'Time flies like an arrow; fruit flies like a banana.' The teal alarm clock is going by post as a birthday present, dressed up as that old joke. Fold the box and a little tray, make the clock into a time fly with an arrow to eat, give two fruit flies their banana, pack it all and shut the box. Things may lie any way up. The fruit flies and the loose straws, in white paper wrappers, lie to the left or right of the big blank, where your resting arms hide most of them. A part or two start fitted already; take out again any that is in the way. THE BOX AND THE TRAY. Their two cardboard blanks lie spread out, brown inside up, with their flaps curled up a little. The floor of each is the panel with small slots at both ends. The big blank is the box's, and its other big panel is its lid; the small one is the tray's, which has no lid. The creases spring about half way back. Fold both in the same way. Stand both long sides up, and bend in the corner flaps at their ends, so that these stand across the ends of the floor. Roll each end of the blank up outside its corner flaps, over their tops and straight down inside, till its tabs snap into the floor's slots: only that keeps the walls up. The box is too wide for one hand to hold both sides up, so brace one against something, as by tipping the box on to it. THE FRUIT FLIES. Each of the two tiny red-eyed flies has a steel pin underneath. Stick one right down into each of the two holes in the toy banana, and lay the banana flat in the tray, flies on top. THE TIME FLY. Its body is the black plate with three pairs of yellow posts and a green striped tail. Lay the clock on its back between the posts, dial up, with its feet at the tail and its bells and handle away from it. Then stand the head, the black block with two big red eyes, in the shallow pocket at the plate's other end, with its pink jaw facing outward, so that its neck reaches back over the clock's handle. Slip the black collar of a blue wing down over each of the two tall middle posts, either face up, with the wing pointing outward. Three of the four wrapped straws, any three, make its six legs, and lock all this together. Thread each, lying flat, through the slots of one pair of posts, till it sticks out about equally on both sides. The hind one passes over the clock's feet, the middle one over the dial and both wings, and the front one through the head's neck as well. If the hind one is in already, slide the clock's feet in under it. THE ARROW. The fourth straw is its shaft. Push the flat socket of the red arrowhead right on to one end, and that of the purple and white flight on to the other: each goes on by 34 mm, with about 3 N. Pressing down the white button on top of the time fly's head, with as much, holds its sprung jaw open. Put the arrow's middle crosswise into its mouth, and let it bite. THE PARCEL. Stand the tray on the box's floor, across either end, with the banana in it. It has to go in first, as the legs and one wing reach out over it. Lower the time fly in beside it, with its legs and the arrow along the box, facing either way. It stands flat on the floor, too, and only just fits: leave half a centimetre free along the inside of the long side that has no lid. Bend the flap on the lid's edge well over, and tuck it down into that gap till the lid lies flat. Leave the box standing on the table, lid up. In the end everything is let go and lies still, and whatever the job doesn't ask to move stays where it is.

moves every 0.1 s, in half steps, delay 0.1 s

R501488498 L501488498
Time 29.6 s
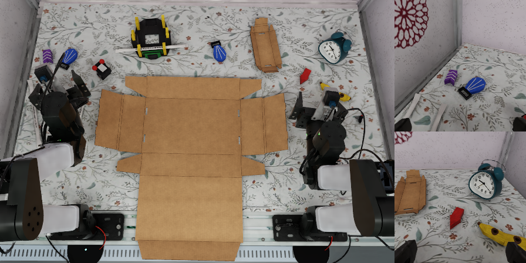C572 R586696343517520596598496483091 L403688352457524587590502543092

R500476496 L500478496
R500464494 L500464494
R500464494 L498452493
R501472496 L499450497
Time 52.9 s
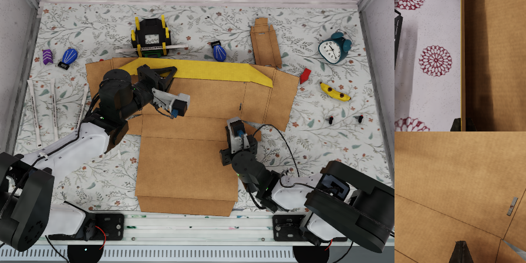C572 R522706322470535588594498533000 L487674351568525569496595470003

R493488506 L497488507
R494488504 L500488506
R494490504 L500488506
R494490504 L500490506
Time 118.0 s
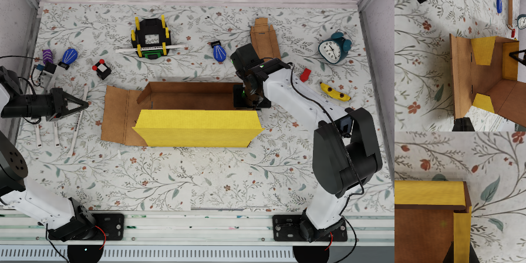C572 R538710341501599515600499499009 L424696335577557527561421494000

R502518501 L510496491490498488500
R502518501 L510496491490498488500
R502518501 L512496492492498488500
R502518501 L512496492492498488500
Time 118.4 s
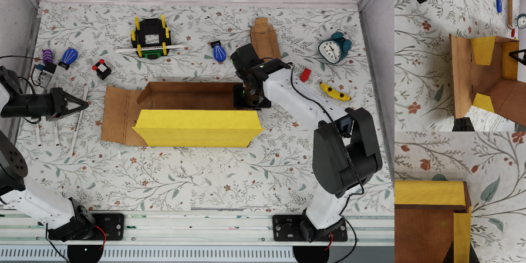C572 R538710341501599515600499499009 L424696335577557527561421494000

R502518501 L512496492492498488500
R502518501 L510496491490498488500
R502518501 L514526490490498486500
R502518501 L517556494492500486500
R502518501 L517574494492500486500
R502518501 L522586493493500489500
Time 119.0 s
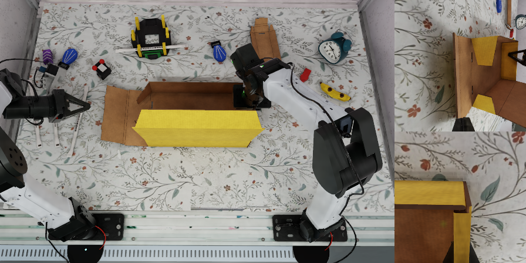C572 R538710341501599515600499499009 L425700335579555526558419496000

R502518501 L525586497497500490500
R502518501 L524574498499500491500
R502518501 L551546500499500491500
R502518501 L575520500498498493500
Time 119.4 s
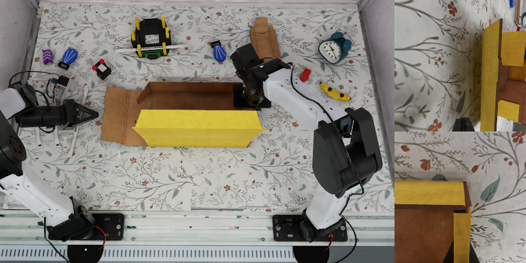C572 R538710341501599515600499499009 L427713334581553525556417497000

R502518501 L566504500498498493500
R502518501 L554462503500496489500
R502518501 L543428510501494485500
R502518501 L542426503499494480514
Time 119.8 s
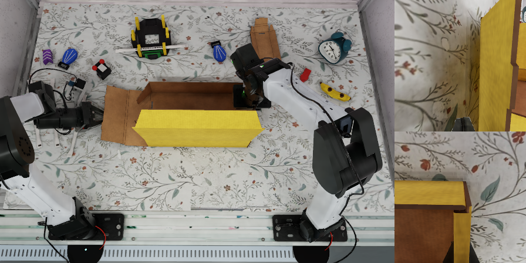C572 R538710341501599515600499499009 L437714334582552524554416496000

R502518501 L545438494495498474512
R502518501 L540464490491498473523
R502518501 L535478487491498473513
R502518501 L533484487492498476521
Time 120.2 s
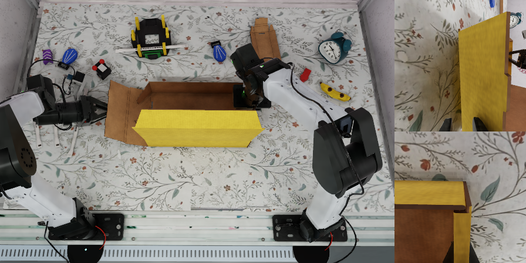C572 R538710341501599515600499499009 L441706335585545526548412495022

R502518501 L532486489494500476514
R502518501 L536486490494500476521
R502518501 L538486491494502476514
R502518501 L547484490493502478509
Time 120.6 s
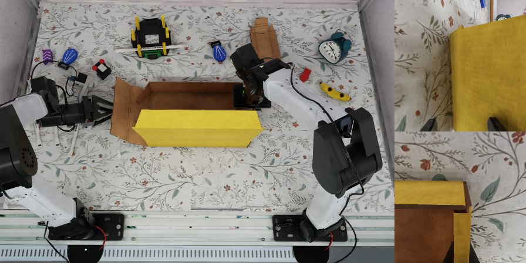C572 R538710341501599515600499499009 L444705335588539526541409496049

R502518501 L553480490494502483500
R502518501 L557478490493500485500
R502518501 L556470493497500486500
R502518501 L554470499499500491500
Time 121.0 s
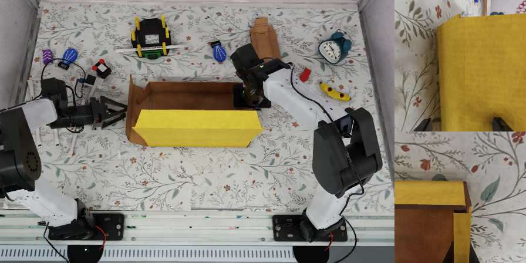C572 R538710341501599515600499499009 L451704333591534525536407498054

R502518501 L555476502
R502518501 L555482502499500497500
R502518501 L555488502497498501500
R502518501 L554496503498496516500
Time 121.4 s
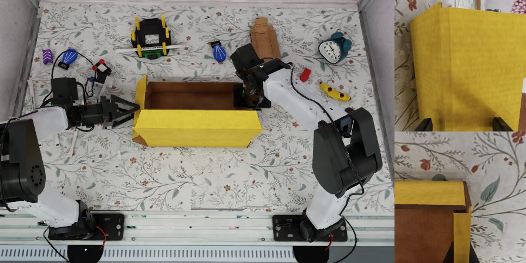C572 R538710341501599515600499499009 L459701333592532524534406497054

R502518501 L554502503499494530500
R502518501 L545508504502496541508
R502518501 L529516502501494549508
R502518501 L514524503499492553507
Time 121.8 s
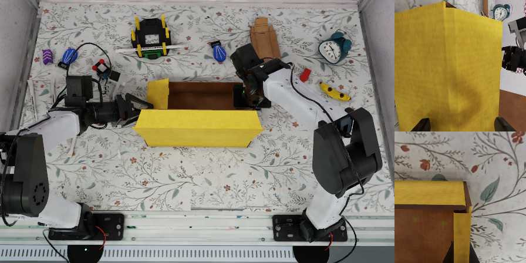C572 R538710341502599516600499499009 L467700333587543524546411495059

R500516500 L510530502495492558500
R500516500 L509534499496494561500
R498516499 L506536496496494562500
R498516499 L503536493496496561500
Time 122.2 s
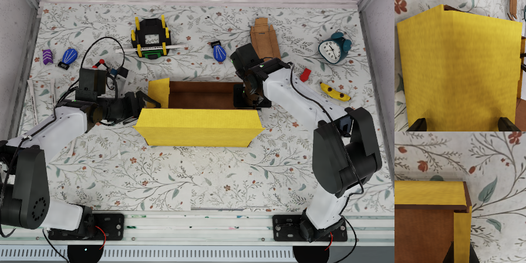C572 R539710341502599516600498498009 L469702335572564526567426496064

R498516499 L501538492496496561500
R496516499 L497544490496496561495
R496516499 L493548489496494561495
R497516497 L489552489494494560488
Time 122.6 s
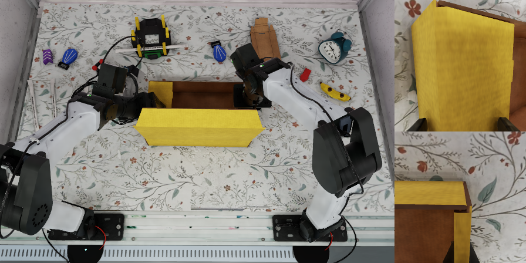C572 R539710342503599516600498498009 L471705335551581528585448495061

R496516499 L486554491494494562491
R496516499 L483552489493494559482
R496516499 L481546488494494555486
R496516499 L483536487493494540493
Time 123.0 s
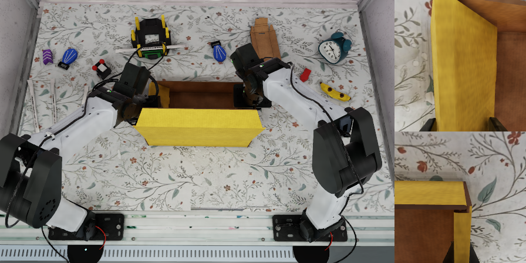C572 R539710342503599516600498498009 L469710335525592529597475496042

R496516499 L483530487494496534486
R496516499 L479524488494494532486
R496516499 L477520487495496530478
R496516499 L479516488495498526485
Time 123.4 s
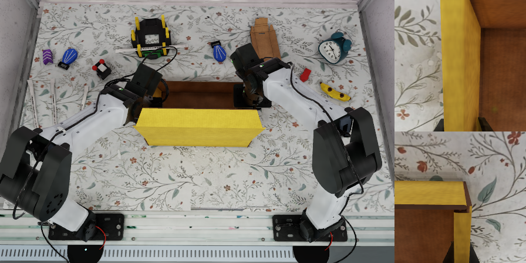C572 R539710342503599516600498498009 L467712335509595529600491497023

R496516499 L483514487495498519492
R496516499 L490512488495498513487
R496516499 L492512486494498511487
R497516497 L496512488495498509493
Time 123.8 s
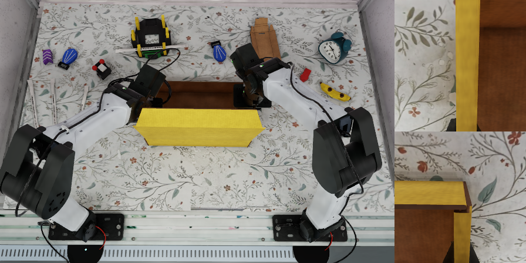C572 R539710342503599516600498499009 L465712335503596529600498497009

R499516497 L496512488495498507493
R499516497 L496512488495498507493
R497516497 L496512488493498506493
R497516497 L496512488493498506493
R497516497 L496512488493498506493
R497516497 L496512488493498506493
R499516497 L496512488493498506493
R497516497 L496512488493500506493
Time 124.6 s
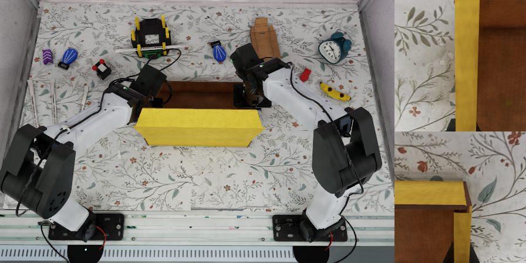C572 R539710342503599516600498499009 L465712335502596529600499497008

R497516497 L496512488494500504493
R499516497 L496512488
R497516497 L496512488
R497516497 L496512488
R497516497 L496512488
R497516497 L496512488
R497516497 L497510490
R499516497 L497510490
R499516497 L497510490
R497516497 L497510490
R497516497 L497510490
R499516497 L497510490
R499516497 L497510490
R497516497 L497510492
R497516497 L497510490
R499516497 L497510490
R498504499 L499496487497498501493
R500490500500500500493 L500480483500498500493
R500486478 L501482453
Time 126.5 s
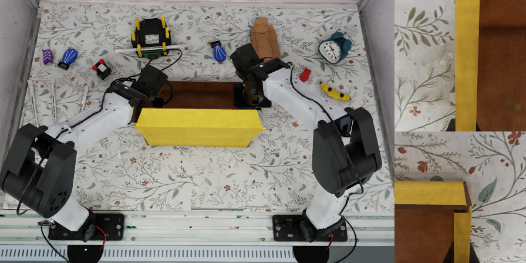C572 R539710342503599516600498499009 L465712335501596529600500498008

R500482455 L500482425
R501482451 L499484423
R505482436499506502493 L502484415
R507482430501508503493 L505484412499508497493
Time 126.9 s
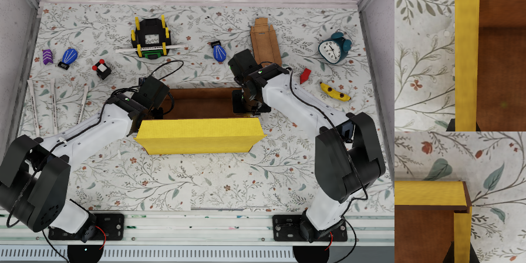C572 R538710337503599515600497503009 L465712327499596529600501502008

R508482434501510503493 L506482421499508497493
R507482432501512503493 L504482416499510497493
R507482432504512501493 L505484414499510497493
R508482439504512501493 L505484425501510498493
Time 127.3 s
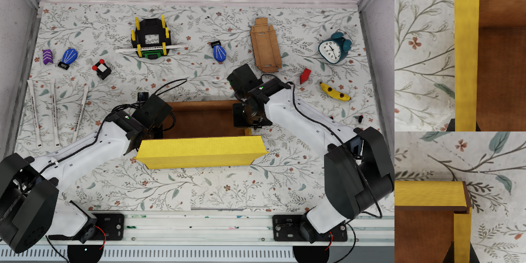C572 R538710326502599515600497504009 L465712316498596528600501503008

R507482436503514503493 L504482420501512498493
R508482439504512501493 L506484421501512496493
R509482443504514501493 L506484427501512496493
R509482448504514501493 L506488445501512496493
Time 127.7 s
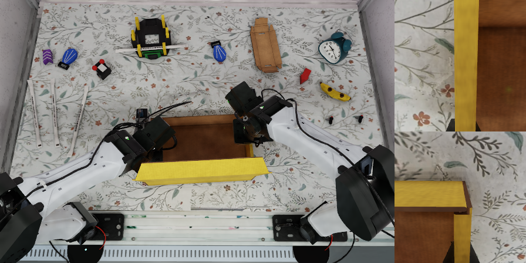C572 R538710315503599514600497505009 L465712304498596528600501504008

R510482457506514502493 L507494464501514496493
R510482461506514502493 L509496476503514497493
R509482465506514502493 L509498478501512496493
R507480471505512504493 L507500481501510496493
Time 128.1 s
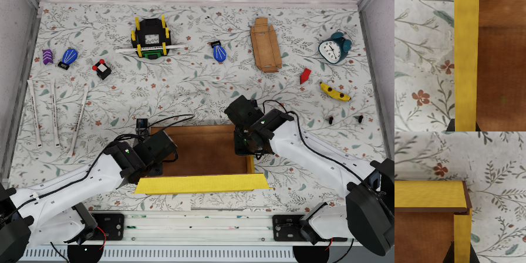C572 R538710308503599514600496503009 L465712298498596528600501502008

R506480479505510504493 L506500485501508496493
R505484482505508504493 L505500487500508496514
R502488484505506504493 L504500491500506496511
R503492482505506504493 L504500491500506494508
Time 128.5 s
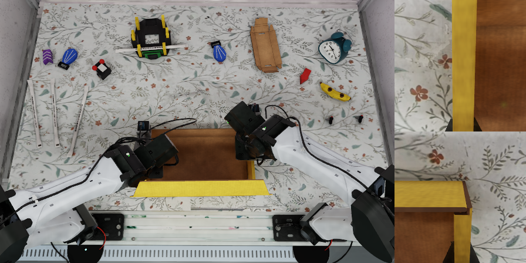C572 R539710306503599514600497501009 L466712297498596529600502500010

R505496481504504501493 L504492506507504494500
R505500481 L508488514509502493500
R507498481502502501514 L509484516509502493518
R508498484502502501511 L509484516509502493518
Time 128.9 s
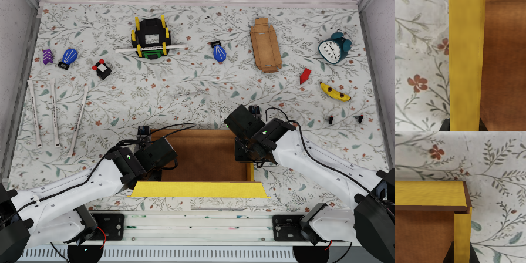C572 R538711304503599515600497499009 L465714293498597523600503499023

R508498486500502500508 L509484516511502493509
R502486494 L508484518511502493500
R501484498 L508484518511502493500
R501484498 L508484518511502493500
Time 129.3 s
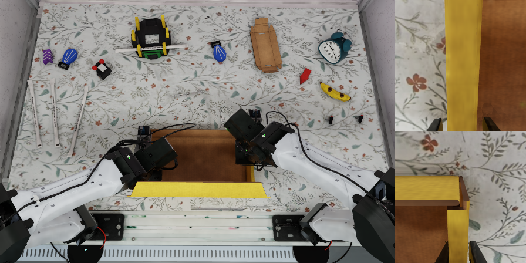C572 R539712303504599514600497498019 L465714293498597523600502498036

R501482498503500503517 L508484518511502493500
R501484498503500503517 L508484518511502493500
R501484498503500503510 L508484518511502493500
R501484498 L507486515510500495500
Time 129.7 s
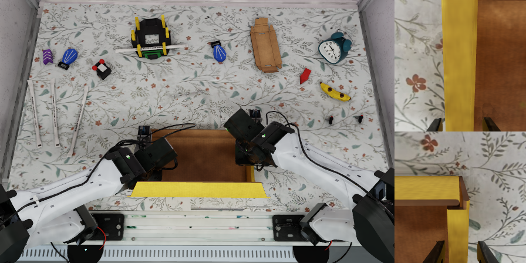C572 R539712302504599514600497498035 L465714293499597524600502498036

R500482500 L506490513508500497500
R501482498 L502494511507500498500
R501484498 L502494511507500498500
R501484498 L503494510507500498500
R501484498 L501494509
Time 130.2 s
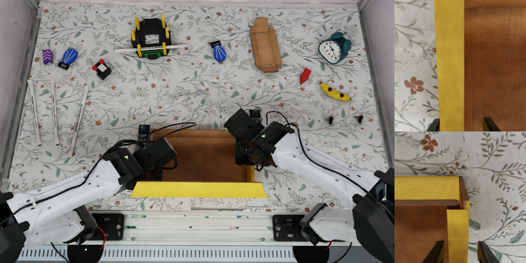C572 R539712302504599514600497498036 L466713294501597525600500497036

R501484498 L500494511
R500484500 L500494511
R501484498 L501494509
R501488498 L501494509
R501492498 L501494509
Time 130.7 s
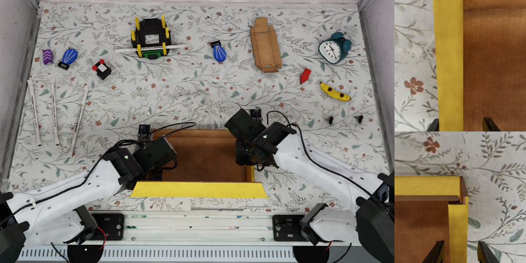C572 R539711303503599515600498498036 L466713294501597525600500497036

R501492498 L500494511
R501492498 L501494509
R501492498 L501494509
R500492500 L501494509
R500492500 L501494509
R500492500 L501494509
R500494500 L501496509
R500494500 L500496506
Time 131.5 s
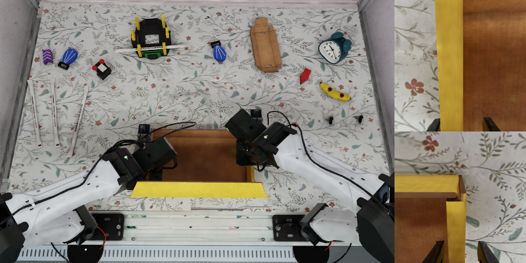C572 R539711302503599515600497498036 L466713295501596527600500497036

R500494500
R500494500
R500494500
R500496500
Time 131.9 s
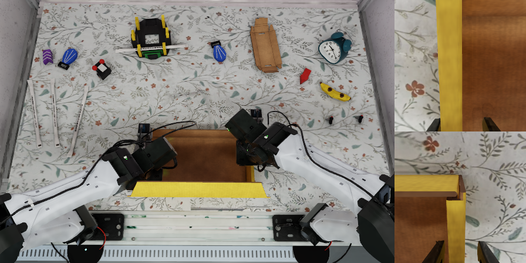C572 R539711302503599516600498498036 L466712295501596528600500497036

hold
hold
hold
R499464502 L499472502
R499430504 L499442502
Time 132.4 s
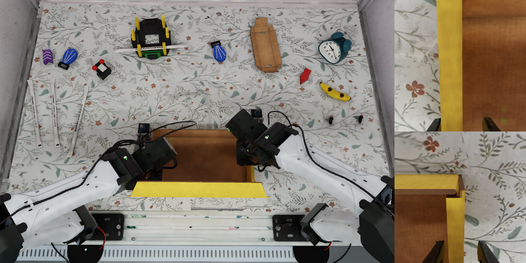C572 R539710302502599516600498498036 L466712295501596528600500497036

R497398507 L499416502
R498386506 L500402504
R525402520 L491406501494500504500
R548418537494498493500 L482414497493498508500
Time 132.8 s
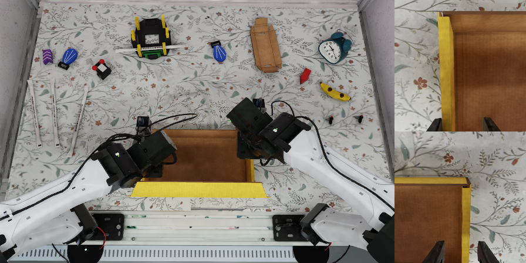C572 R537695305500598519600501498036 L468700297505595531600496496036

R560436551492498493500 L468432511491500507500
R553448552491494495500 L458448525491500507500
R545460549491490495500 L452460535492502505500
R527478531491488496500 L473472522492506503500
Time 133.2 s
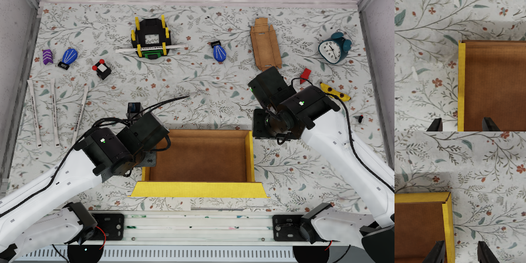C572 R546683314502598519600499494036 L463689301502595530600499500036

R512480541499488502506 L476472529493508502500
R501478554506490507506 L472470541494508500500
R497474565510492508500 L469468548494506500500
R493490581515492512509 L484480530494506498500
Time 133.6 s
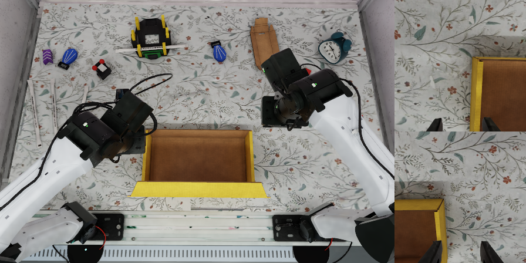C572 R550678320502598520600499496041 L457684308500595530600500501036

R489508592520492514509 L503492510494510498500
R489520603522492515505 L510498497493508497500
R486518582519494512500 L510498497494506498500
R487520585521492512509 L510498497494504498500
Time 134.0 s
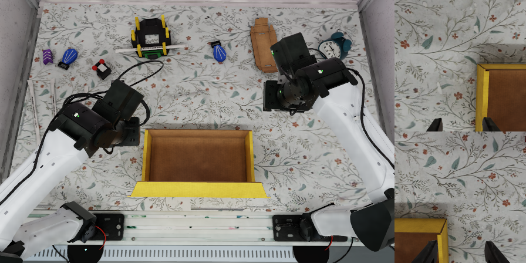C572 R551678329498596526600503496050 L455683311500595530600500498036

R489522590525492512509 L509498499494502498500
R496528606527494512505 L509498499495502496500
R493526585522494510500 L509498499495502496500
R494524590524492509509 L511496500495502496500
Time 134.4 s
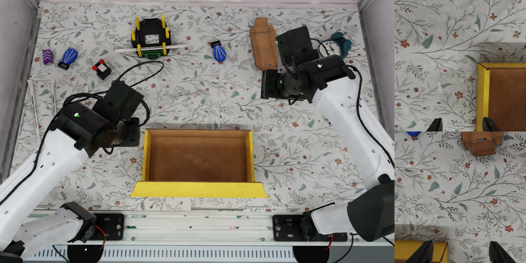C572 R551681342494593537600507498058 L455683310500596529600501497036

R497522593528492511509 L508496501
R502526608533492510505 L508496501
R502522586524494509500 L510496502
R500520590527492508510 L510496502
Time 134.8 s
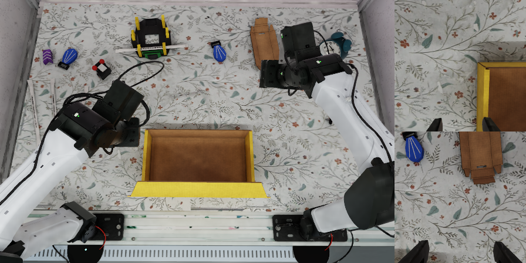C572 R553685353491588546599511499067 L455683310500596529600501497036

R502516595531492508510 L510496502
R508522608536492507505 L510496502
R506520586528494506500 L510496502
R506516579528494504505 L508496501
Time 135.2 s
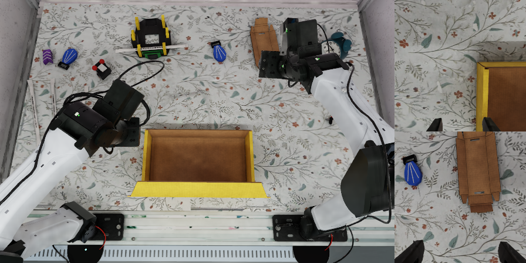C572 R555688364489582555599513501077 L456683310501596529600500497036

R506510579531492503505 L504498500
R512514586533494504507
R516522587533494504505
R511516568526494504500
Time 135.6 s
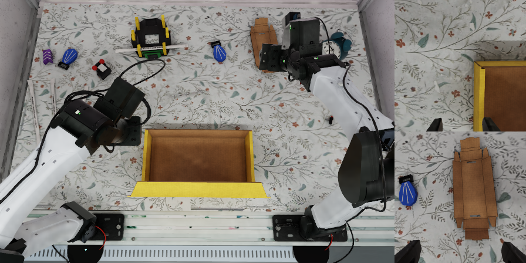C572 R557690373488576564599513503084 L456682310502596528600499496036

R504516557525492503506
R501516549523492502505
R500524545519494501500
R502528539515494501500
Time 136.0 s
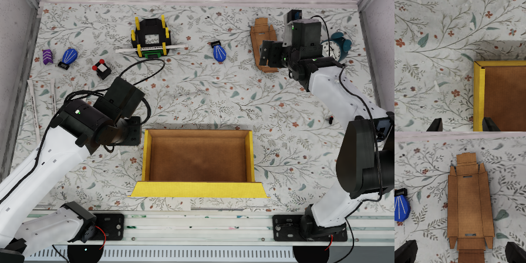C572 R559693379487570570599513505090 L456682310502596527600499496036

R502526535515496501500
R503520531514496503500
R502518529514496503500
R502518529512496502500
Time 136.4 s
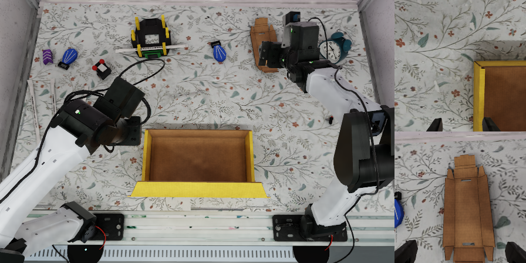C572 R559697382487568572599513506090 L456682310502596527600499496036

R502520529512496502500
R502518524510496502500
R501514520508496501500
R500510517508496501500
